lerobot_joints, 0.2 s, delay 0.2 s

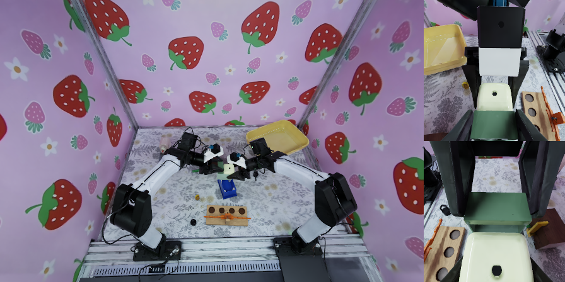R joints 26 94 64 -25 -51 -46, 294 -20 175, 0 86 -51, 100 0 -1, 55. L joints -24 92 72 -31 55 46, 295 25 230, -1 -90 -44, -100 1 1, 46. Camera -128 76 911, 64 -2 -77, -3 -100 0
{"right_j1.pos": 25.9, "right_j2.pos": 94.2, "right_j3.pos": 64.4, "right_j4.pos": -24.5, "right_j5.pos": -50.7, "right_j6.pos": -46.4, "right_grip.pos": 62, "left_j1.pos": -24.4, "left_j2.pos": 91.7, "left_j3.pos": 71.6, "left_j4.pos": -31.5, "left_j5.pos": 54.8, "left_j6.pos": 45.6, "left_grip.pos": 51}

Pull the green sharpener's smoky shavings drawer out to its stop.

{"right_j1.pos": 26.1, "right_j2.pos": 94.5, "right_j3.pos": 64.7, "right_j4.pos": -25.9, "right_j5.pos": -49.2, "right_j6.pos": -47.6, "right_grip.pos": 50, "left_j1.pos": -24.3, "left_j2.pos": 90.9, "left_j3.pos": 72.1, "left_j4.pos": -31.1, "left_j5.pos": 56.0, "left_j6.pos": 44.3, "left_grip.pos": 45}
